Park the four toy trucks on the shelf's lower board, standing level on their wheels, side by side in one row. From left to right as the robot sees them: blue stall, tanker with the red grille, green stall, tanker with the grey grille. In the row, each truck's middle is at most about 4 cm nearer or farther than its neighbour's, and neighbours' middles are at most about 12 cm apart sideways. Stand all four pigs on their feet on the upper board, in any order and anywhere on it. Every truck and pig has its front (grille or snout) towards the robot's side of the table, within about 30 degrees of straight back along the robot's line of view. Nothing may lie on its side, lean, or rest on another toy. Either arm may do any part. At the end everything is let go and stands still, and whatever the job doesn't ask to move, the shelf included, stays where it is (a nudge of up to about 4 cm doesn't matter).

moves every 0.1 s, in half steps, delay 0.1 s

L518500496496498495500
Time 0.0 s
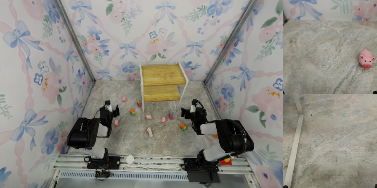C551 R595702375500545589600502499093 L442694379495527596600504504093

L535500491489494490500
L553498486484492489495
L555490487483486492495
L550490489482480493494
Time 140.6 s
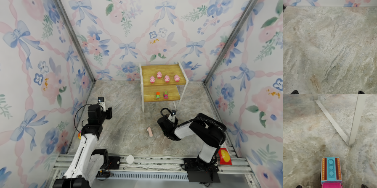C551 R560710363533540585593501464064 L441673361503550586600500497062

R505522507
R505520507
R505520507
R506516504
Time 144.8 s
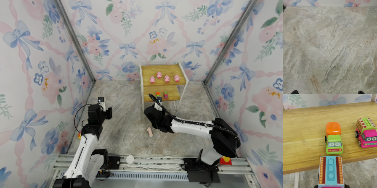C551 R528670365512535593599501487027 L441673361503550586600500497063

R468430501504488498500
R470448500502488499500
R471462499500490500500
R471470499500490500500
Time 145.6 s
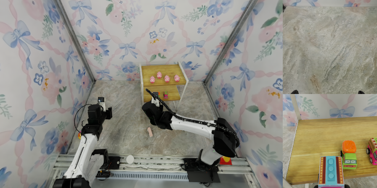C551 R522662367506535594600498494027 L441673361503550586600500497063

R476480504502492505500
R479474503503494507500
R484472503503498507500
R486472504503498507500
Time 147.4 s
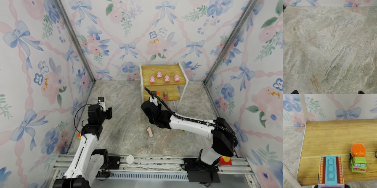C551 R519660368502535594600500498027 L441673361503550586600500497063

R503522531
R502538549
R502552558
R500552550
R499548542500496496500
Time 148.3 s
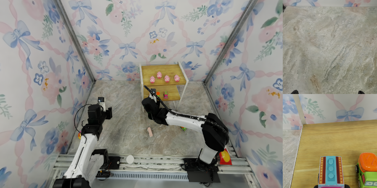C551 R518666378503533594600502497027 L441673361503550586600500497063

R503534521
R503538521
R505542522498498495500
R505540522
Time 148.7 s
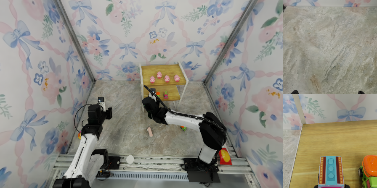C551 R518668380502533594600502497027 L441673361503550586600500497063

R505538522
R505534517
R504532514
R504526509
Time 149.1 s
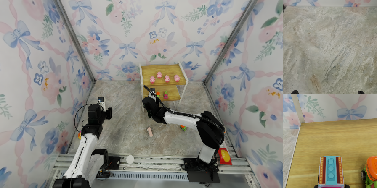C551 R518670382502533594600502497027 L441673361503550586600500497063

R506526508
R506526508
R506526508
R507526506
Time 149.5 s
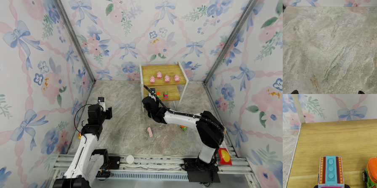C551 R518670383502533594600502498027 L441673361503550586600500497063

R505522502
R502512499
hold
hold
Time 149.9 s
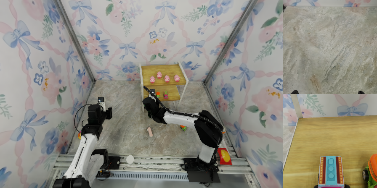C551 R519673383502534594600500498027 L441673361503550586600500497063

hold
hold
R502500499500500500522
R502500499500500500522
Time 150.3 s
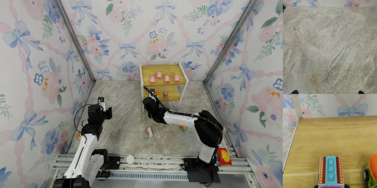C551 R519673383502534594600500498031 L441673361503550586600500497063

R502500499500500500513
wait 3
R500492489
R499484478
R497476453
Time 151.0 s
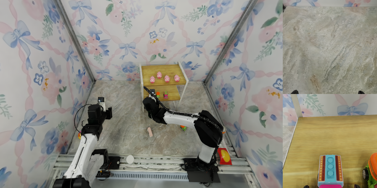C551 R519674383502534594600500498048 L441673361503550586600500497063

R499464433
R499454413
R505448408
R531462416496500502500
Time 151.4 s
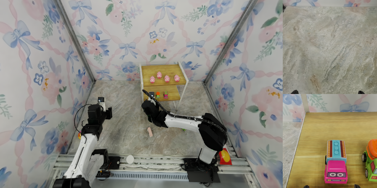C551 R517671374499535594600499501048 L441673361503550586600500497063

R552478425491494500500
R574502450486486497500
R576514469479476498500
R573526488477470497500
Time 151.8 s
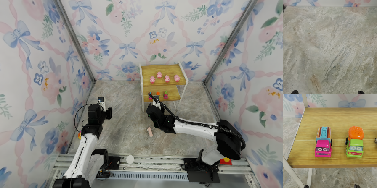C551 R524669364495538592600500506048 L441673361503550586600500497063

R572532499478466494500
R564534492478462494506
R556532482481458495506
R549526472483456496505
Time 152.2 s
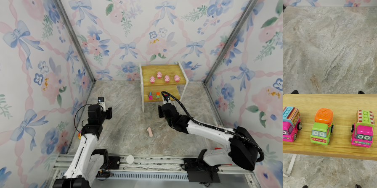C551 R540675365487549586599499516052 L441673361503550586600500497063

R547524464485456496500
R547524458487458495500
R548524455486458493500
R547526449488460492500
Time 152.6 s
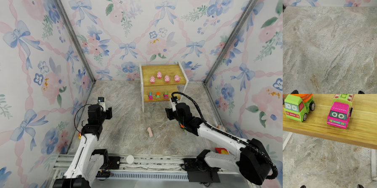C551 R552679361475555580595499530055 L441673361503550586600500497063

R548526446489460494500
R545530439489460494500
R544532437489462496500
R539534435492462497505
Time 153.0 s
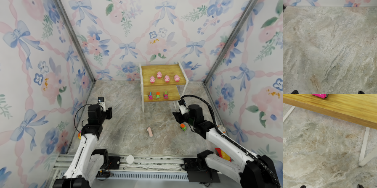C551 R563682357469559575592498540055 L441673361503550586600500497063

R536538434494462496505
R536538432495464498500
R531538432496464502500
R528538429499464503500
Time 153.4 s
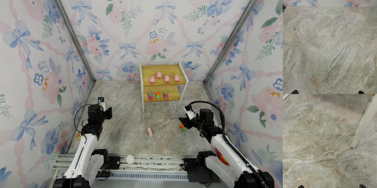C551 R575687349464561570588497548059 L441673361503550586600500497063

R523538429500464504500
R517536429501464506500
R513534431501466508500
R492522447501468508500
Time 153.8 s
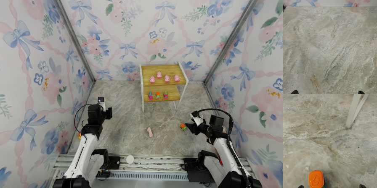C551 R586694341460562568584494554059 L441673361503550586600500497063

R486520449502470510505
R485520452501472513505
R495520454499480513500
R488516457500480515500
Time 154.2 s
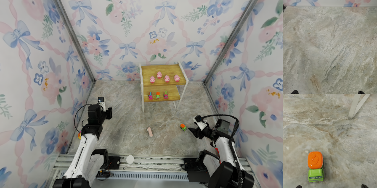C551 R591698335456561565579493560064 L441673361503550586600500497063

R481508462502480514500
R481502467504484514500
R481498471502486514500
R477494477502488514500
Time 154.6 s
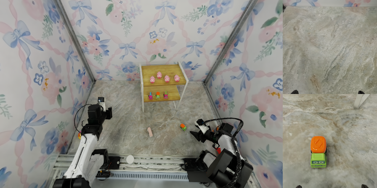C551 R593702332452561563576493564064 L441673361503550586600500497063

R478494479501490517500
R480492480501490517500
R484494479499492518500
R481490482501492517500
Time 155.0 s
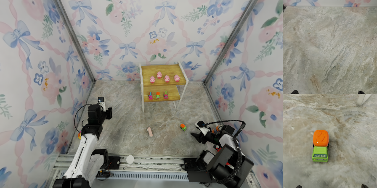C551 R594704329451561562574493566064 L441673361503550586600500497063

R480482489503494516500
R480478494503496516500
R478478494501498517500
R479478496499498518500
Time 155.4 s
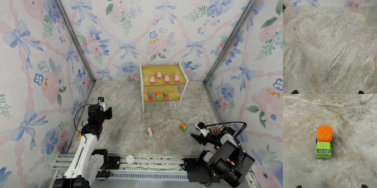C551 R594705328450561561573492568064 L441673361503550586600500497063

R479480496499498518500
R482482495498498516500
R485486496497500512500
R489492496497500508500
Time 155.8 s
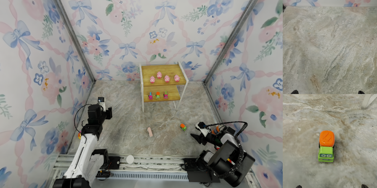C551 R593703328446558562573495568064 L441673361503550586600500497063

R494496496
hold
hold
hold
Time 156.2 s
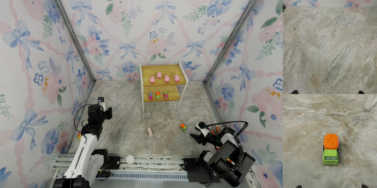C551 R591702328444557561573498569064 L441673361503550586600500497063

hold
hold
hold
R494504507
R489508514
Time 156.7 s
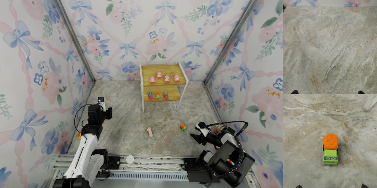C551 R592702328445557561573498568064 L441673361503550586600500497063

R484512518
R481520517498500501500
R480526515
R485528515
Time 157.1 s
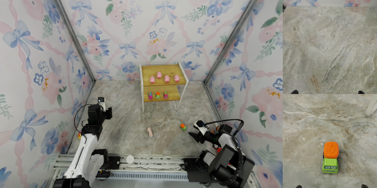C551 R589701330443556561572497570064 L441673361503550586600500497063

R488528516
R492528517
R493530518498504496500
R495530518498504496500
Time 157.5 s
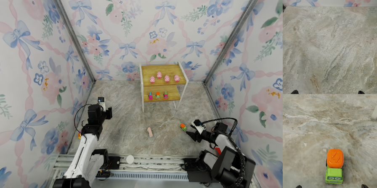C551 R585703332441555560571499570064 L441673361503550586600500497063

R496532517498504495500
R496534515499506494500
R496536515499506494500
R497536514499506494500
